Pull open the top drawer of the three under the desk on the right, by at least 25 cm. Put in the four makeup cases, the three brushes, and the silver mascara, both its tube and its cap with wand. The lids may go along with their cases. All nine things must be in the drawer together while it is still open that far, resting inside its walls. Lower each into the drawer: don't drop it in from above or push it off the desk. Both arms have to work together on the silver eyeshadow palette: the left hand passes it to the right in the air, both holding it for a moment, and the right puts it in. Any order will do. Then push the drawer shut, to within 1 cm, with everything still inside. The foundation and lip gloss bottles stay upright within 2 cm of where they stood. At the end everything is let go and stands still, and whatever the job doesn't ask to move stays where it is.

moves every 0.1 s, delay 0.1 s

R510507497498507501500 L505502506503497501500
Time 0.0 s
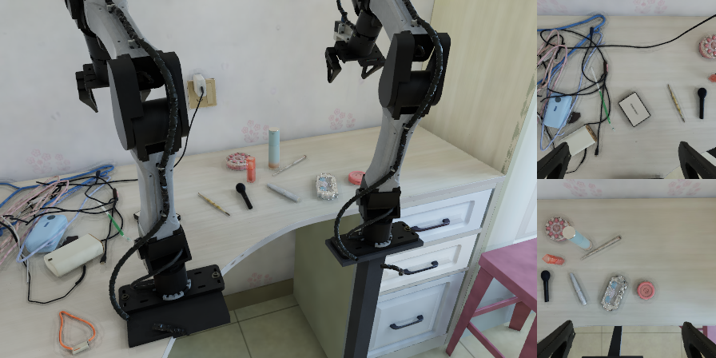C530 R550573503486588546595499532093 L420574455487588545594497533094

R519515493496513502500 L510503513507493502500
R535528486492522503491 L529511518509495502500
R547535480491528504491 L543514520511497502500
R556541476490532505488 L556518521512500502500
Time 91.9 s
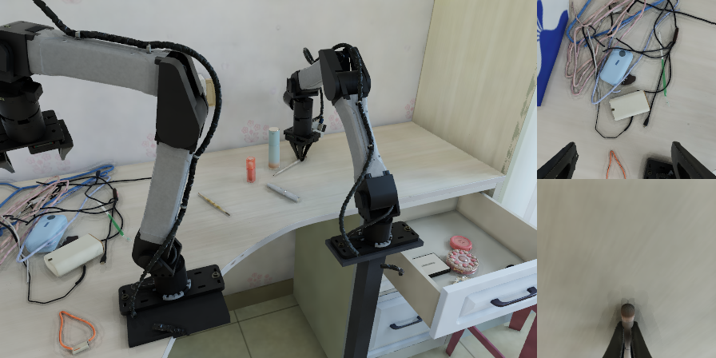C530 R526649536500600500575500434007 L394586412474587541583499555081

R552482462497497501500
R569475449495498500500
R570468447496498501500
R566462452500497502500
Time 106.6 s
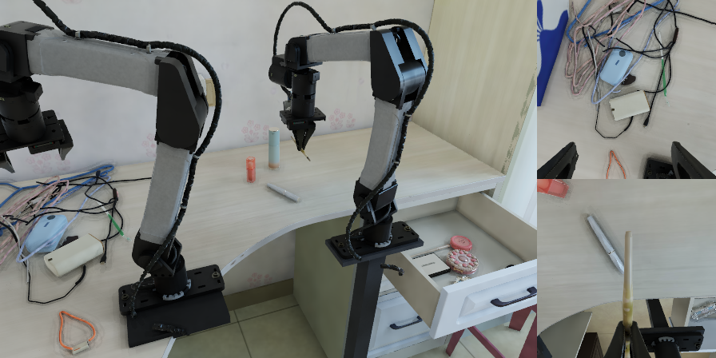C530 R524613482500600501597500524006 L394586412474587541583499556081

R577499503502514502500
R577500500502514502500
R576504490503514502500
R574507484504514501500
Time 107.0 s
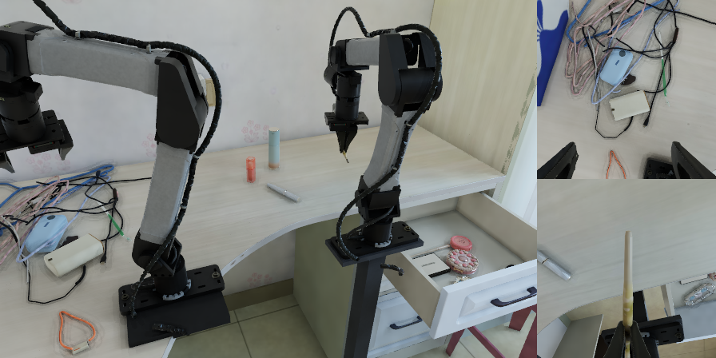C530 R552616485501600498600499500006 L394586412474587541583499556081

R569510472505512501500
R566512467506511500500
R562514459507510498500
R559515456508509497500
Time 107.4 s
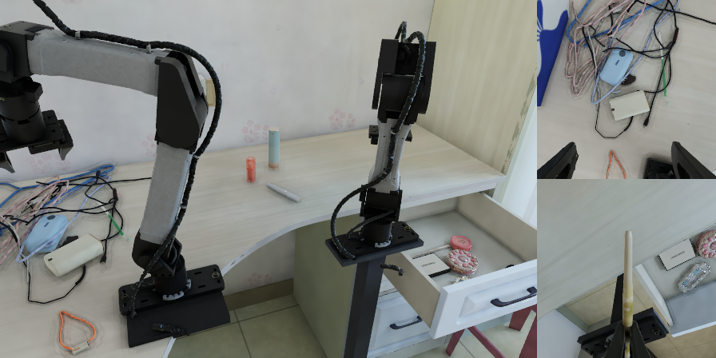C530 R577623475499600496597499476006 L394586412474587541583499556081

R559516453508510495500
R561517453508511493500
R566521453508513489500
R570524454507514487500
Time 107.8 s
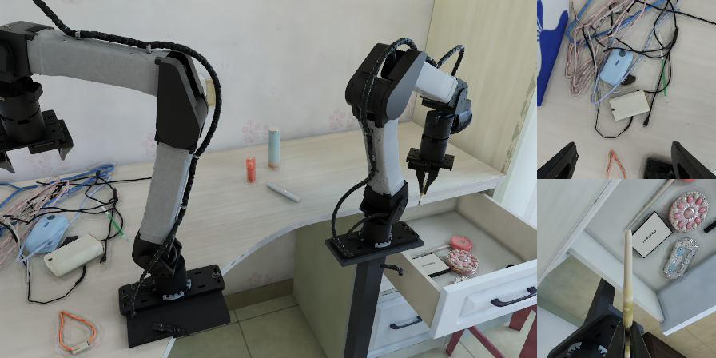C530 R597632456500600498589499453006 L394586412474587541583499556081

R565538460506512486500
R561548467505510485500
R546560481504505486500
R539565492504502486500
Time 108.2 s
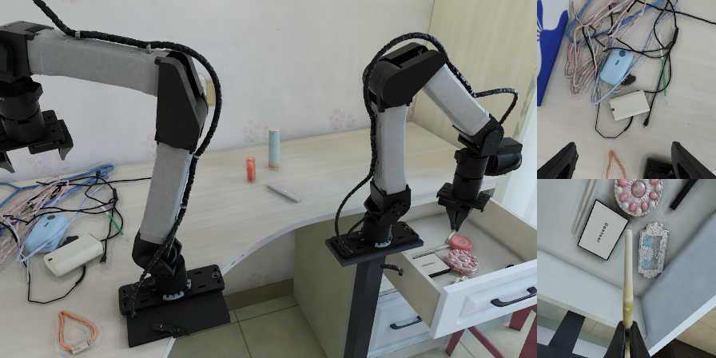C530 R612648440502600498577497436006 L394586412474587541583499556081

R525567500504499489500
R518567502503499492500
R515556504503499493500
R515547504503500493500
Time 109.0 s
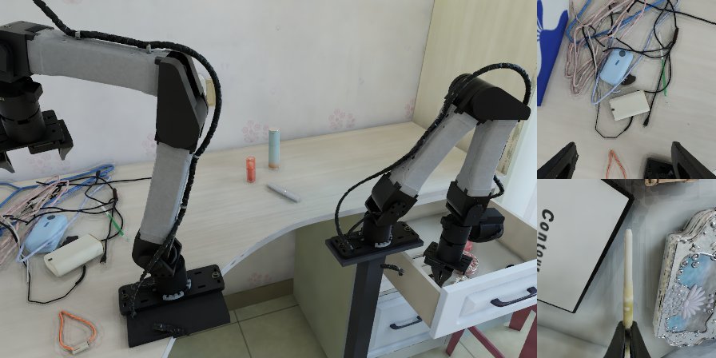C530 R608688437497600497577501437006 L394586412474587541583499556081

R509506504503500497500
R511500504503500497500
R514495505503500496500
R514495505503501496500
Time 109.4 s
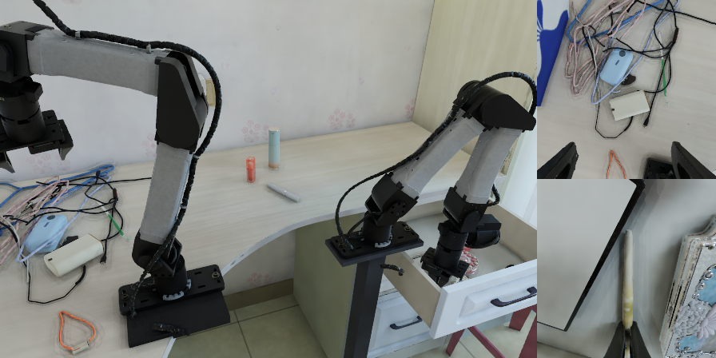C530 R608691437496600497577501437006 L394586412474587541583499556081

R514495505503501496500
R513495505503501496500
R512495505503501496500
R506496504503501498500
R503496503
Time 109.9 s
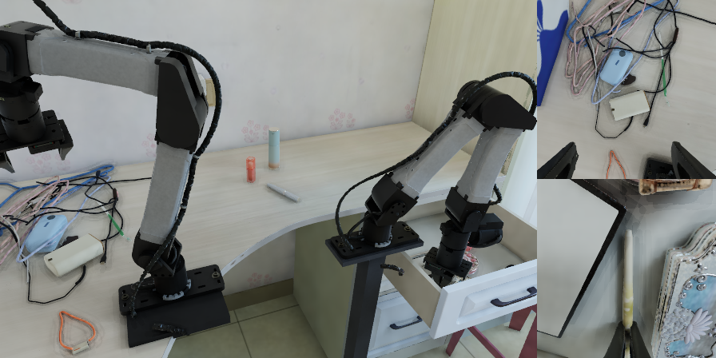C530 R610691437499600498577500437006 L394586412474587541583499556081

R502496502
R500498501
R498499500
R496500499
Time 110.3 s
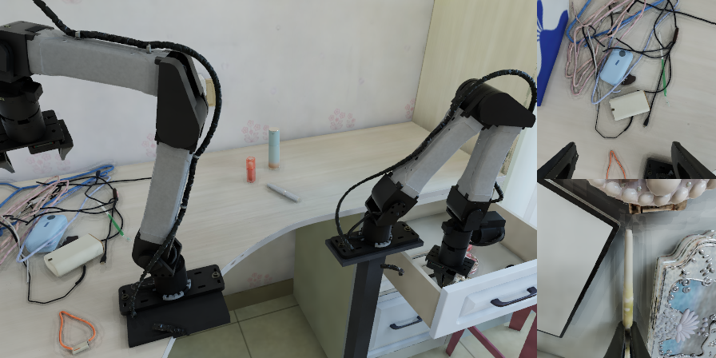C530 R612690438501600500577500436006 L394586412474587541583499556081

R497500499
R497500499
hold
hold
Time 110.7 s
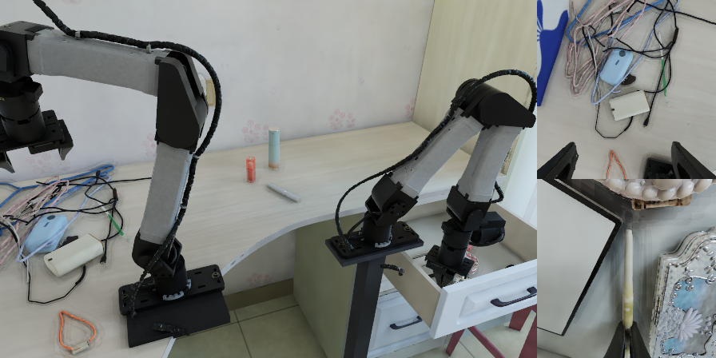C530 R611690438500600500577500436006 L394586412474587541583499556081

hold
hold
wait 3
R501500500500500500516
R501500500500500500516
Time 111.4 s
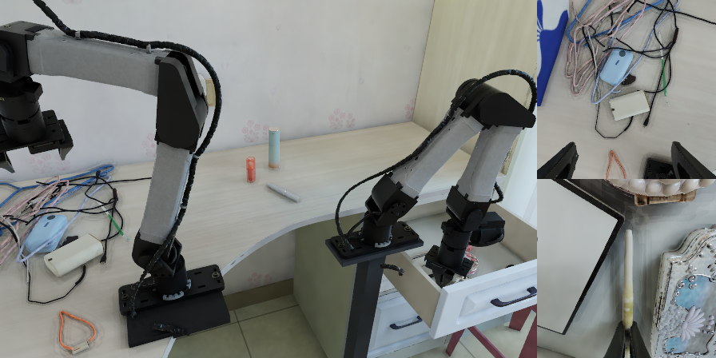C530 R611690438499600500577501436009 L394586412474587541583499556081

R501500500500499500511
hold
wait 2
R484486498499500507500
R467472496498500515500
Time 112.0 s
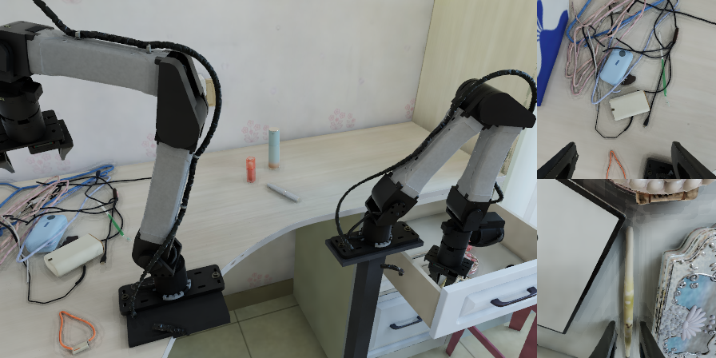C530 R610690438498600500577501436022 L394586412474587541583499556081

R466450496498500515500
R467437496498500514500
R473427498499500511500
R478422499499500510500
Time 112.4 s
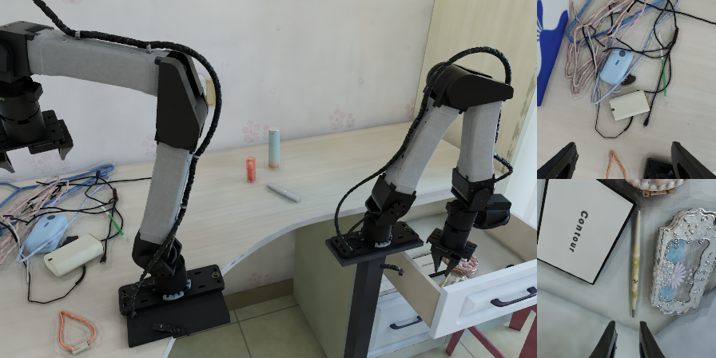C530 R608674437495600500577503436022 L394586412474587541583499556081

R481421507502498506500
R482422514504496503500
R470433528507491500500
R463443541509487498500
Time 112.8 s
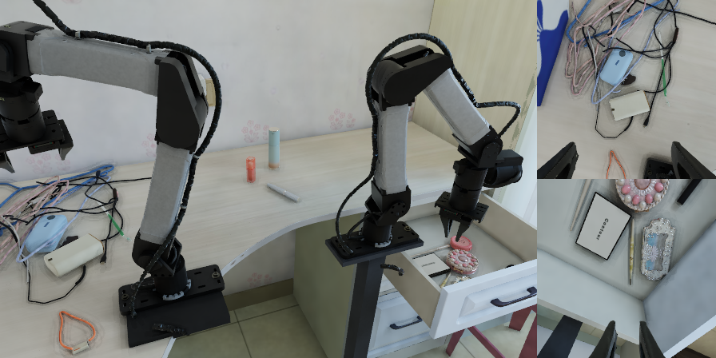C530 R609647440502600502579500439022 L394586412474587541583499556081

R452459552512482497505
R449470558514480496505
R447477562516477496506
R446483564517476498500
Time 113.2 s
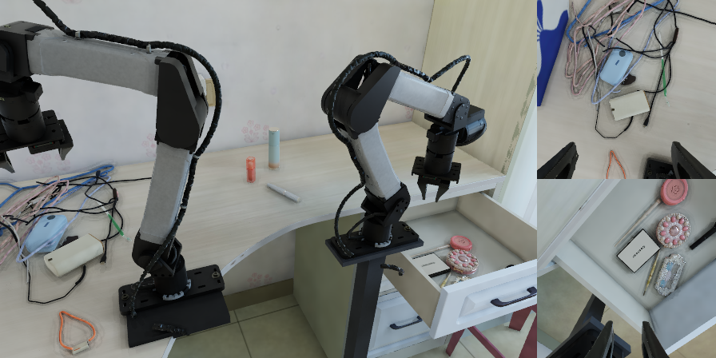C530 R596632457510598517593497462027 L394586412474587541583499556081

R442485562518475500500
R440484561519475500500
R434484555522474501500
R430483552524474502500
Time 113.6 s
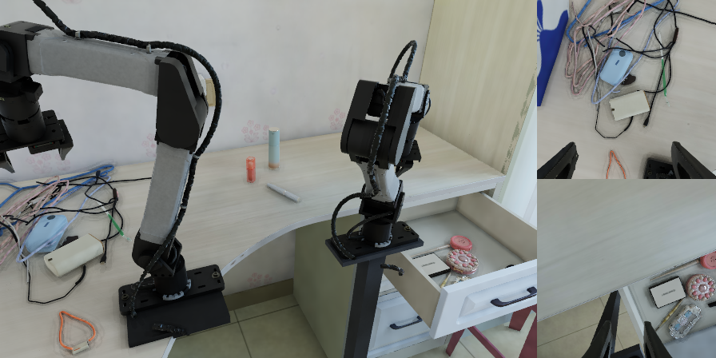C530 R575627475502594535600498500029 L394586412474587541583499556081

R425483542525475505505
R421482537525474507505
R416481528526475510500
R412479523527474512500
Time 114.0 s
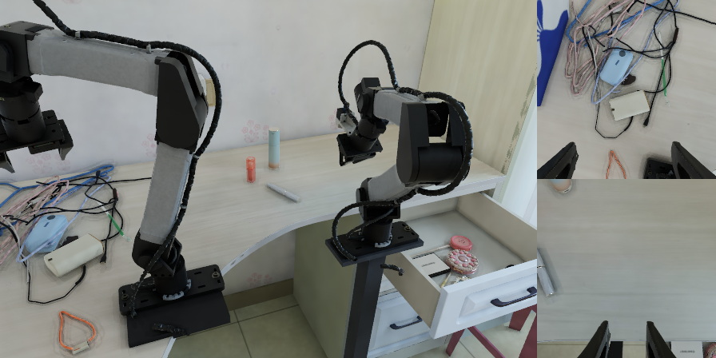C530 R548623484481584551593498538033 L394586412474587541583499556081

R412483517524476514500
R413486514522478515500
R428500515514485511500
R442510517509490508500
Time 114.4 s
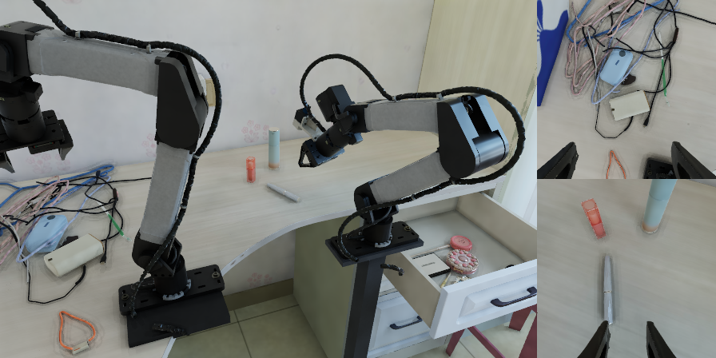C530 R521624483455573552574498567033 L394586412474587541583499556081

R462511519506497505500
R474508518505500504500
R482498515506502505500
R487491514506502506500
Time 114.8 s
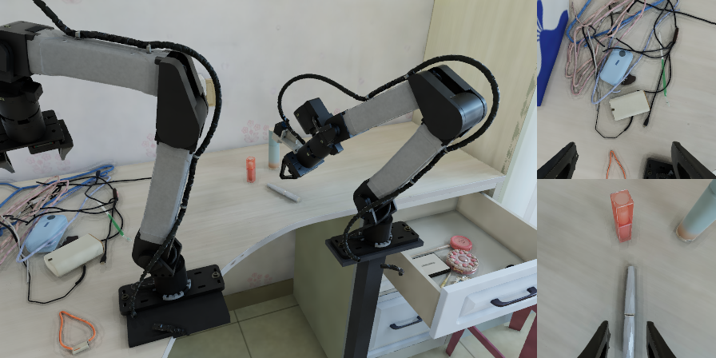C530 R511633484452574546568499573033 L394586412474587541583499556081

R491490511506502505500
R493492510505502504500
R494493508504502504500
R494493508504502504500
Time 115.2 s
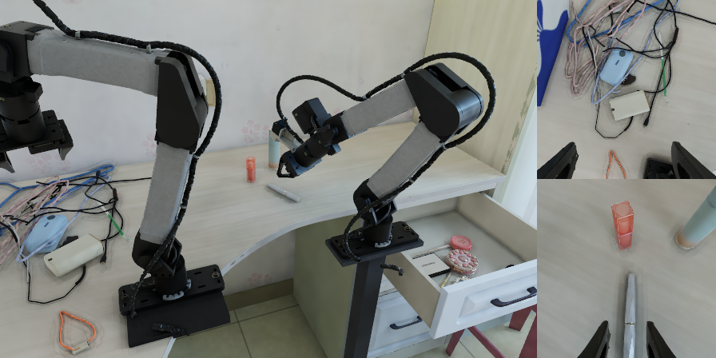C530 R510632485451572548568498573033 L394586412474587541583499556081

R495495507503502503500
R496497505502501502500
R498499502
hold
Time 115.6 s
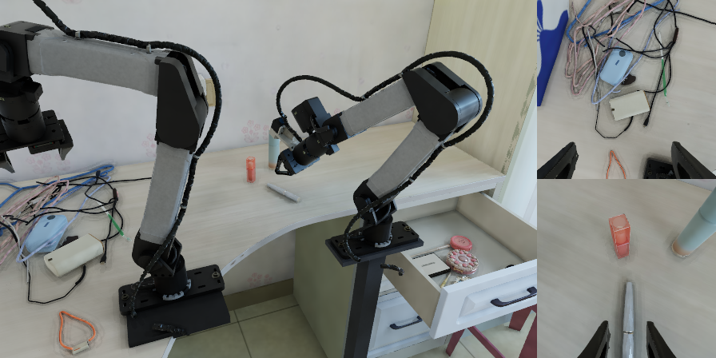C530 R508631487449570551570498572033 L394586412474587541583499556081

hold
hold
hold
R501513500496501496500
R502525501493501493500
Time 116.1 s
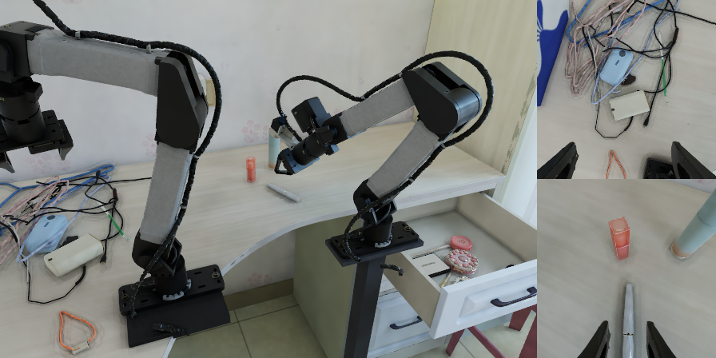C530 R508631487449569551570498572033 L394586412474587541583499556081

R502534501490501491500
R501534502490501491500
R499525504492501493500
R498519505494501495500
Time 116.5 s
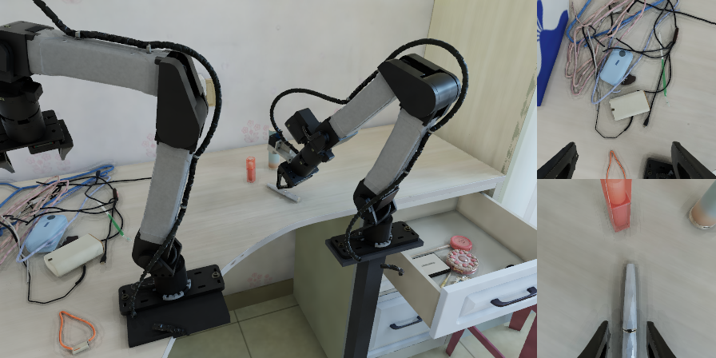C530 R510643486458581542570499571033 L394586412474587541583499556081

R496512507496501497500
R496511506497501497500
R496505506
R500505502498500498500
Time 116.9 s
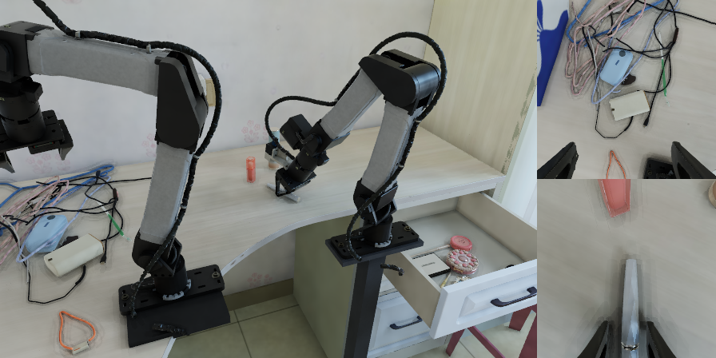C530 R509648487462584538570500571033 L394586412474587541583499556081

R503505499497500497500
R504505498497500497500
R504505498497500497500
R504505498497500497500
R504505497497500497500
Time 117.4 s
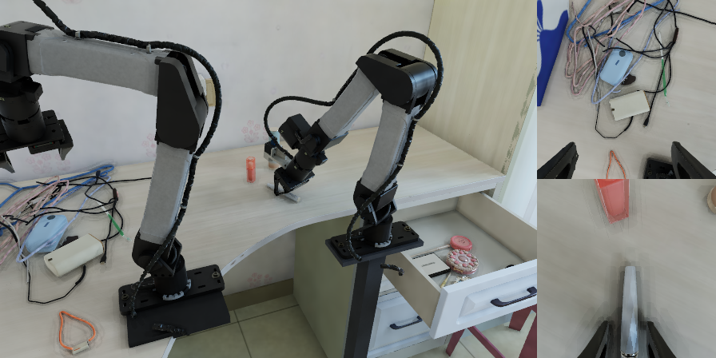C530 R508648488462584539570500571033 L394586412474587541583499556081

R504505496497500497500
R504505496497500498500
R504505496498500498500
R504505496
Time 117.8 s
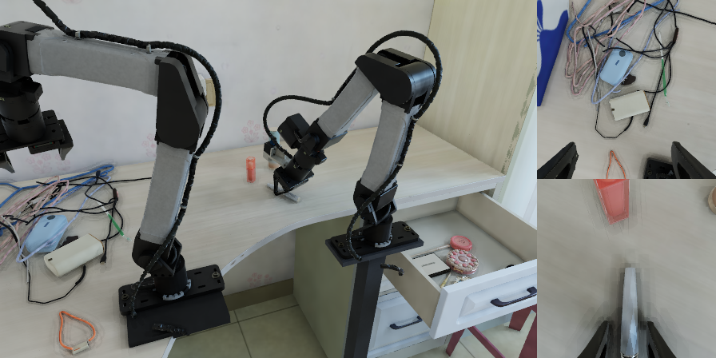C530 R508648488462584538570500571033 L394586412474587541583499556081

R503505496
R503504497
R503504497
R503504497
R503504497
R502504497
R502504497
R503504497
R503504498
R503504498
R502504497
R502504497499500499475
R503504497498500499475
R504504497498500498487
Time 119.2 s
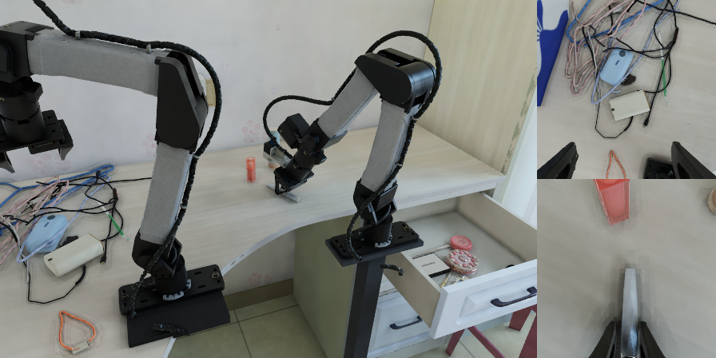C530 R508648488462584538570500571017 L394586412474587541583499556081

R504502497498500498495
R504502497498500498495
R504502497
R520499479492499493490
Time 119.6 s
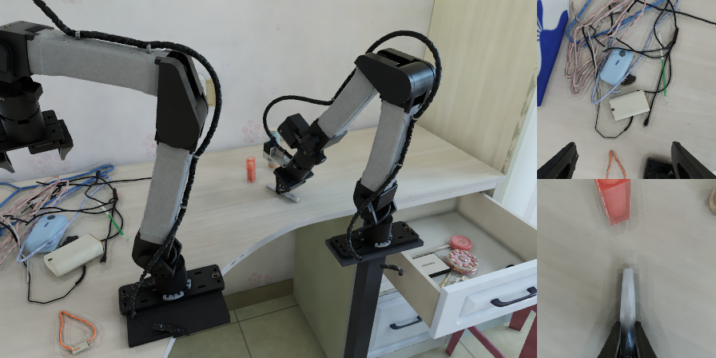C530 R508648488461584538570500571013 L394586412474587541583499556081

R535497462487497488490
R543478455489494491490
R541460458495490497490
R544453477502493504490
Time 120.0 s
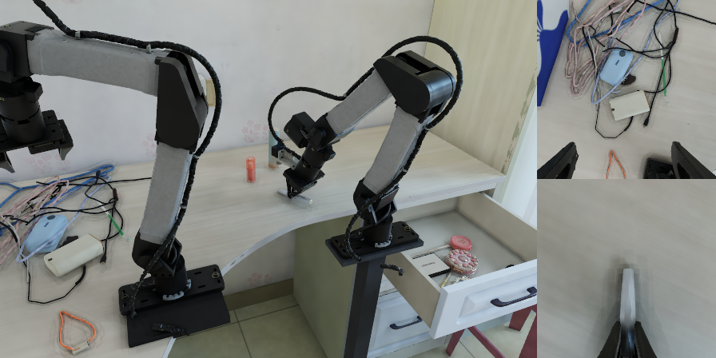C530 R518646479469590530569500572013 L394586412474587541583499556081

R546454494507496508490
R557471504507501506490
R561482507507502504490
R566487508509504503490
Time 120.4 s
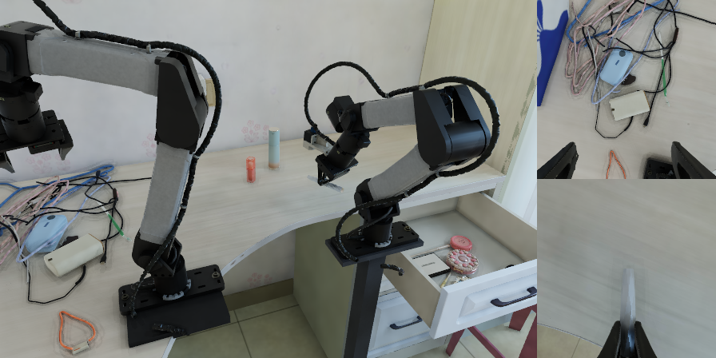C530 R539635478469588536576500565013 L394586412474587541583499556081

R568489508510505502490
R570488508512506500490
R573488509512507498490
R577485510513508497490
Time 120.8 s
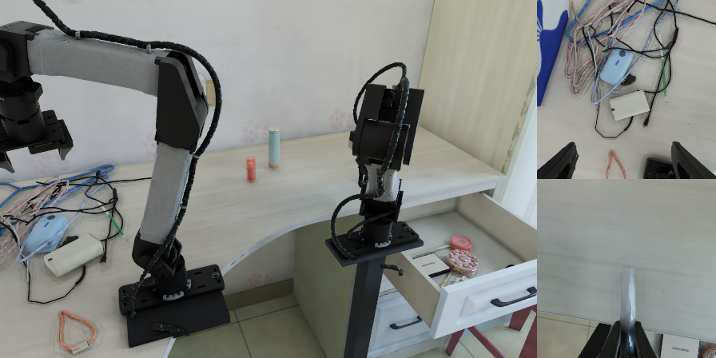C530 R565637477477589540590503544013 L394586412474587541583499556081

R583483512514510495490
R587484511513510493490
R589485510512511492490
R592485508511512491490
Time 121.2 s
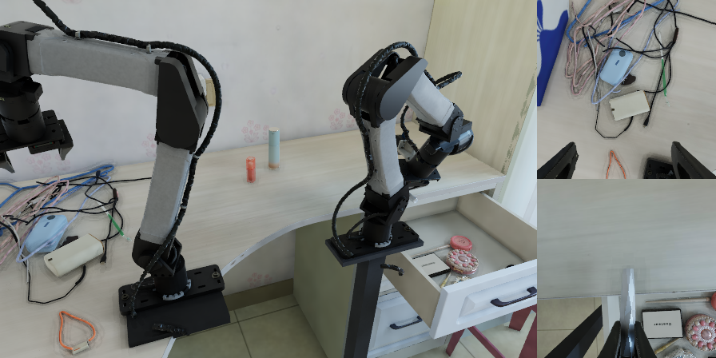C530 R590639474482588543597509524013 L394586412474587541583499556081

R594486507510514491490
R595487505509515491490
R597487504508515490490
R603488505508515487490
